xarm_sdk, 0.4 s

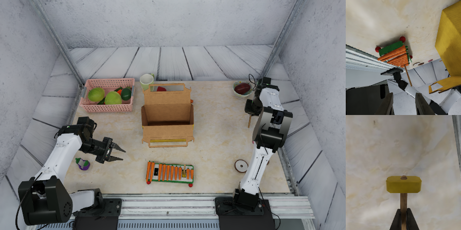R 454 -448 56, 16 -6 -98, -33 -94 0, 7. L 182 195 160, 0 -72 -70, 91 -29 30, 30. Camera -140 -36 950, 55 1 -83, 0 -100 -2
right.set_servo_cartesian([453.6, -448.3, 56.1, 179.9, -10.1, -19.5])
right.set_gripper_position(60)
left.set_servo_cartesian([182.4, 194.8, 160.3, 156.5, 40.6, 56.2])
left.set_gripper_position(277)

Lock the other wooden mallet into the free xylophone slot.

right.set_servo_cartesian([452.5, -448.0, 65.9, 180.2, -10.1, -19.6])
right.set_gripper_position(0)
left.set_servo_cartesian([182.3, 194.8, 160.4, 156.5, 40.6, 56.1])
left.set_gripper_position(278)
